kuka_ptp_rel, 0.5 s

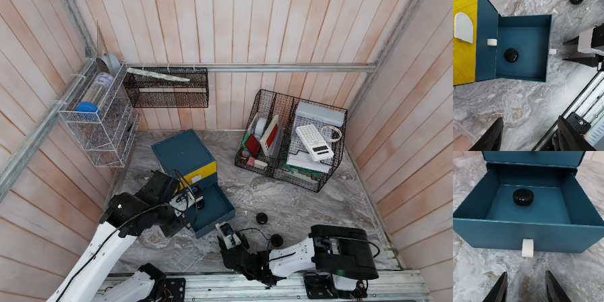R joints 82 105 39 28 43 26, 167 72 45, 75 48 -46, 55 -83 2, 40. L joints -31 56 72 -81 0 25, 166 207 233, 35 -22 -91, -80 -57 -17, 58. Camera -111 66 888, 63 -1 -78, -2 -100 0

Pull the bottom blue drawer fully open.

R: PTP_REL {A1 0.16, A2 0.26, A3 -0.16, A4 0.80, A5 0.44, A6 0.00}
R: GRIP(39.0)
L: GRIP(57.7)
